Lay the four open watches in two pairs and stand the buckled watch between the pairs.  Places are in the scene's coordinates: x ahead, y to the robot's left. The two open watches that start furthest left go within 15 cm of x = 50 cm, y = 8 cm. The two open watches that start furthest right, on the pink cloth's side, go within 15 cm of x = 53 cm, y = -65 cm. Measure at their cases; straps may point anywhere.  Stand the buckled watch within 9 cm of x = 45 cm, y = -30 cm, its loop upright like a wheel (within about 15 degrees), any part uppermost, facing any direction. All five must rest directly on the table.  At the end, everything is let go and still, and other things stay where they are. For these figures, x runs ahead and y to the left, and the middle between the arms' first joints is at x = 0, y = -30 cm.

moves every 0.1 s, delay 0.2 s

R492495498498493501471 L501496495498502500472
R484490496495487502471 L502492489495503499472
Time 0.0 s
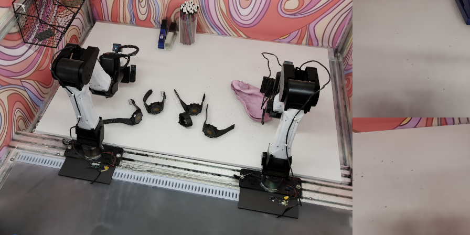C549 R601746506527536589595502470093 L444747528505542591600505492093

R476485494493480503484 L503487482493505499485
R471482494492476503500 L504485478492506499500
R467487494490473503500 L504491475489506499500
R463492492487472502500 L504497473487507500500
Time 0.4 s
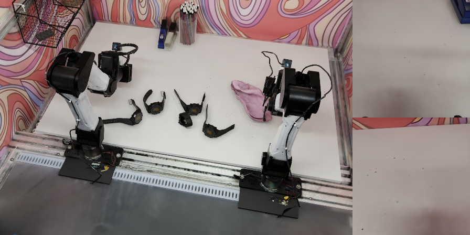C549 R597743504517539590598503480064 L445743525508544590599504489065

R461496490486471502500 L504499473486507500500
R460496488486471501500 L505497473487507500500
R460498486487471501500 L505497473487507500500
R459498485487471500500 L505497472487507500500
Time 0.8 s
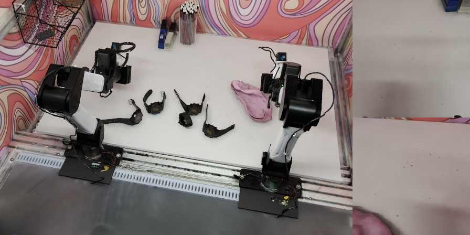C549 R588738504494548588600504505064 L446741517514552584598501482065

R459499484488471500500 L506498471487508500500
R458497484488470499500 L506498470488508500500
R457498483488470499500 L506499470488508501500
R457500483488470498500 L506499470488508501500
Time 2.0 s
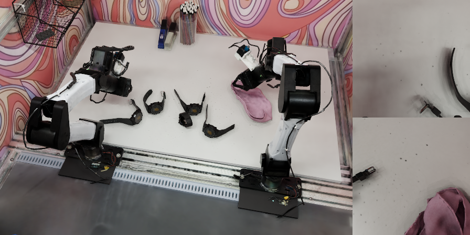C549 R557737497446573542567507574064 L450741492528576559593493464065

R465504475489472494500 L505496469489508502500
R466505475489473493500 L505496468490508502500
R469506475490473492500 L505497467490508502500
R471507476490473490500 L505496467490507502500
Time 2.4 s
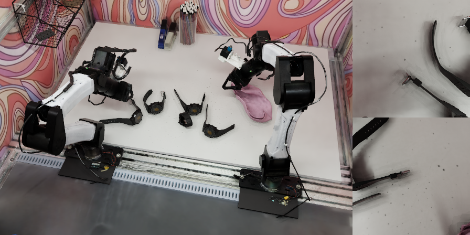C549 R545737494443579521545509589064 L452741483531582549591491459065

R473508475490474489500 L504496468489507502500
R476507476491475489500 L503496470490505501500
R485506477492482492500 L501496477492503501500
R490506479492485492500 L501495480493502501500
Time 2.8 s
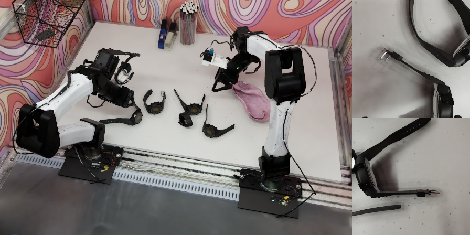C549 R534738491446584503520509597064 L454742475532587538587489451065

R492505481492487493500 L501494484495502500500
R491504484493487493500 L501493486496501500500
R491504483493488494500 L500494488496501500500
R495504483493490494500 L500494490497501500500
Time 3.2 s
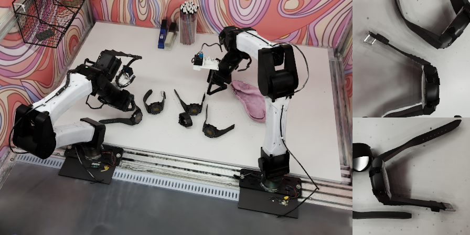C549 R529739489452588494506510599064 L455742469533589532585487449065

R496503484494491494500 L500493492
R496503485494491495500 L501493492498500500500
R495503485494491495500 L501493492498500500500
R496503486494493495500 L500493494
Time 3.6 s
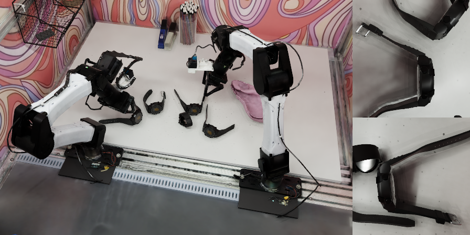C549 R526740488456589489498511599064 L455742467532590529584486448065

R499503486493495496500 L499493496
R502502486493497497500 L499493497
R503501488494498497500 L498493498
R503501488494498497500 L498493499
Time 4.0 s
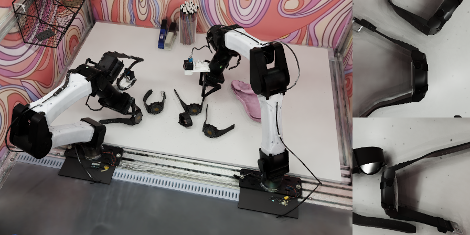C549 R523740487459590487492511599064 L456742465533591526584485447065

R503501489494498498500 L498492500
R502501490495499498500 L499494500
R501501491496499499500 L499497499
R501500494
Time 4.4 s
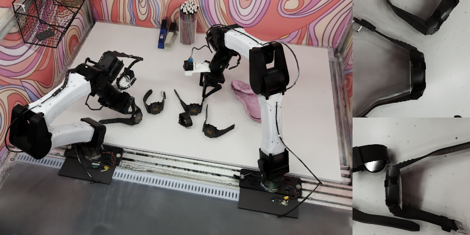C549 R524740486460591485491513599064 L456741465533591527584485447065

R500500497
hold
hold
hold
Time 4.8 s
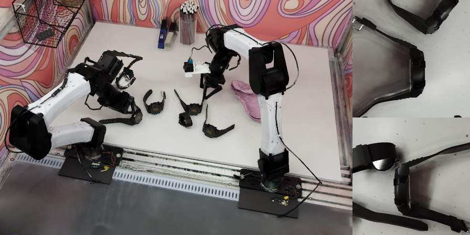C549 R524741484462590481490516598064 L456740464533591527584485448065

hold
R491509500502499502500 L511506510503500498500
R482518498505499503500 L521513519506498497500
R483518498504499503500 L521513518505498497500
R482523494503500502500 L517527515502497499500
R482524496503501503500 L514534513501496499500
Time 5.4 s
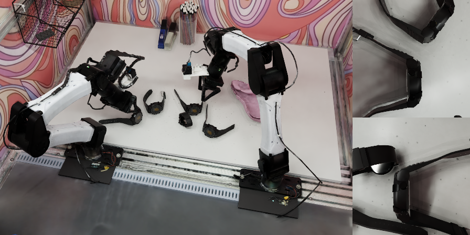C549 R522744483462591481488516598064 L459741466534589529583485446065

R487520496502502502500 L510530509
R487521495501502502500 L507532506499498501500
R488523495500503502500 L505532507500498502500
R491525493498503501500 L502532503498499503500
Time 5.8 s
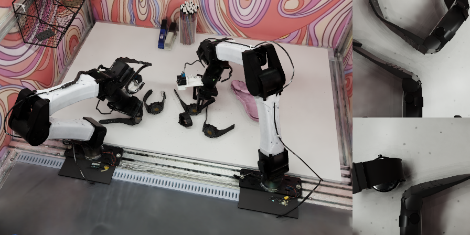C549 R518752479462591481485515598064 L462750469532590528585486449065

R492522492497503500500 L500529499497500503500
R494510498499503501476 L503512500500500499475
R496501502500503501476 L506499501501501496475
R498499502500502501460 L505497500501501496460
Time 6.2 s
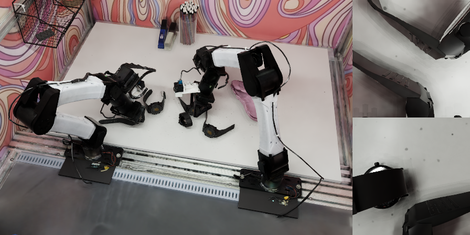C549 R516758477463591479486516598059 L463758469529592525586487450059

R498499502500502501460 L504499499500501498460
R498499502500502501472 L503500498500501498473
R498499502500502501485 L502501499500500499486
R498499502500502501485 L502501499500500499485
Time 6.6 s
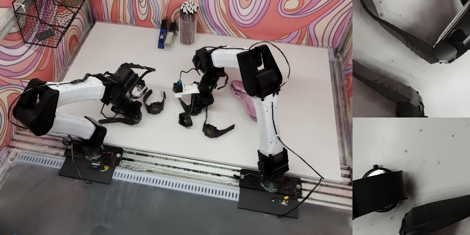C549 R515758477463591479486517598016 L464757470531591527585486449016

R498499502500502501485 L502501499500501499485
R501490497498502499490 L496496494497501502490
R504483492496501498490 L492491489495500504490
R504467492496501498490 L493475491496500503490
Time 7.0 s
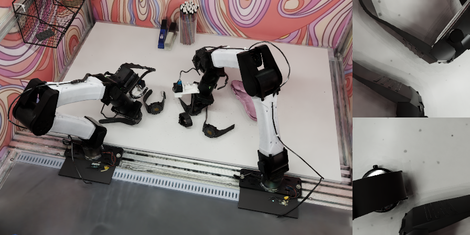C549 R515758477463591479487517598016 L464757469531591526585485450016

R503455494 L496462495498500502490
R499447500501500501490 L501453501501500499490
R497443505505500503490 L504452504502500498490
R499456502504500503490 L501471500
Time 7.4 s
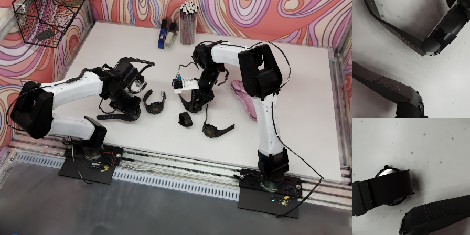C549 R516752477464590477488521597016 L464748469531592526585485450016

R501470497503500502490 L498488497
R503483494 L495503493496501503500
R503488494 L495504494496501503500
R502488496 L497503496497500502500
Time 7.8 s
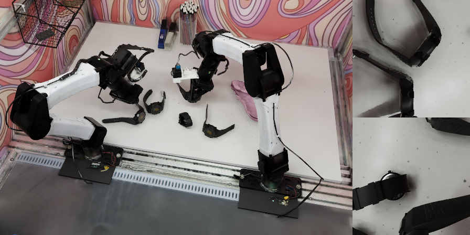C549 R514742479463591480488517598016 L466738471534589529585484449000

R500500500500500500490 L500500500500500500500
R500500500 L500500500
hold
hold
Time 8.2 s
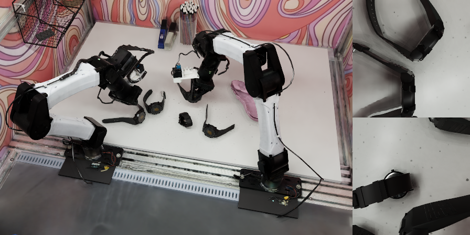C549 R515742478463591480488517598016 L465739470532591527585485449000

L500500501500500500540
L500500501500500500540
L500500500500500500540
L501500500500500500525
L500500500500500500517
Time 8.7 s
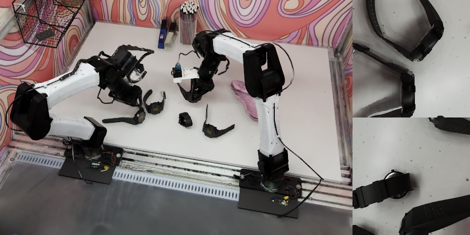C549 R515742478463591480488517598016 L465738470533590528585485449043

L500500501500500500505
hold
hold
hold
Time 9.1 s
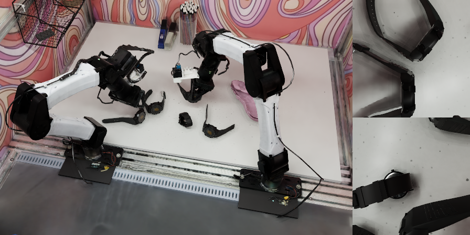C549 R515742478463591480488517598016 L465738470533590528585485449064

L502508501502500499500
L503516501504500497500
L504531502504500498500
L506539502
L507540505500500501500
L508538507500499502500
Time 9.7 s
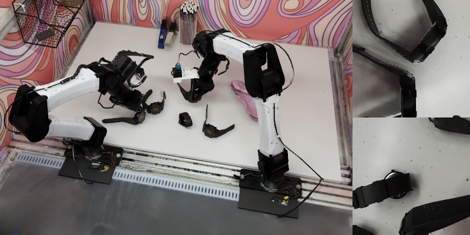C549 R515742478463591479488517598016 L465743470534589529584484448064

L505531506499499502500
L503524503500499502500
L502509504501498499477
L502501505502498498477
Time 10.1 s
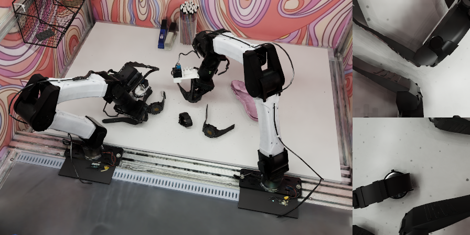C549 R515742478463591479488517598016 L466757469531592525584486448064

L500500503501498499460
L499501500500499499460
L499502500500499500473
L499502499500499500485
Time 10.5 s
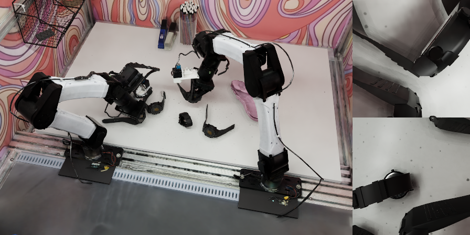C549 R515742478463591479488518598016 L468757470532591526584485448022

L499502500500499500485
L499502500500499500486
L494497494497499502490
L489492488494499505490
L490476490495499504490
L494461495497500503490
L502449503501500499490
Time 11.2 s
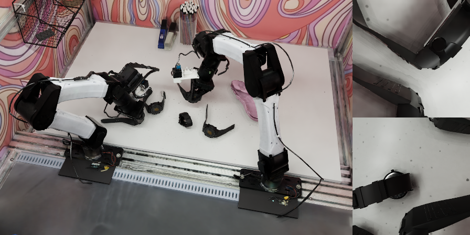C549 R515742478463591479488517598016 L467757469531592525584485448016

L505447506503500497490
L502466502
L498484498
L496496495
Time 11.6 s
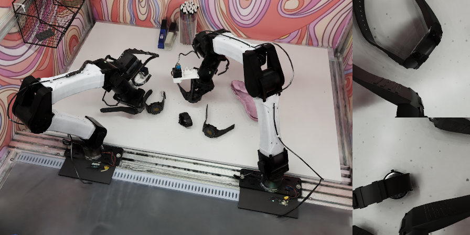C549 R515742478463591479488517598016 L468741471533590527584485448016

L497498496
L499497498
L500496499
L500495500
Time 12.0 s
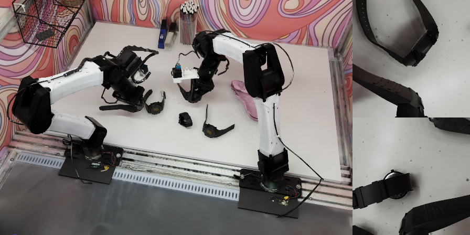C549 R515742478463591479488517598016 L467740470532591526584485449016

L501495501
L501496501
L501498501
hold
